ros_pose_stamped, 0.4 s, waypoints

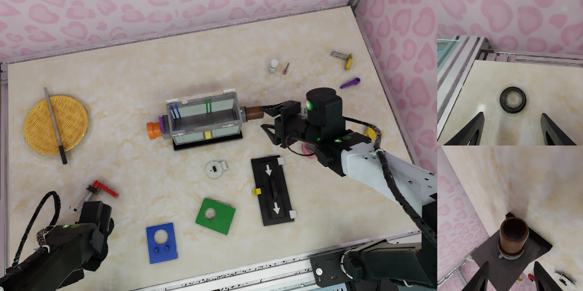R 397 -174 86, 60 51 -62, -72 2 -69, 48. L 149 420 48, -8 85 -53, 100 9 1, 61. Camera 156 3 767, 27 -6 -96, -21 -98 0
right_pose: {position: {x: 0.3968, y: -0.1741, z: 0.0857}, orientation: {x: -0.697, y: 0.568, z: -0.081, w: 0.431}}
right_gripper: {position: 0.0485}
left_pose: {position: {x: 0.1488, y: 0.4196, z: 0.0477}, orientation: {x: -0.586, y: -0.649, z: -0.330, w: 0.356}}
left_gripper: {position: 0.0610}

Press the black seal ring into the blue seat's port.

right_pose: {position: {x: 0.3967, y: -0.1741, z: 0.0856}, orientation: {x: -0.697, y: 0.567, z: -0.082, w: 0.430}}
right_gripper: {position: 0.0480}
left_pose: {position: {x: 0.1470, y: 0.4536, z: 0.0138}, orientation: {x: -0.588, y: -0.644, z: -0.335, w: 0.357}}
left_gripper: {position: 0.0614}
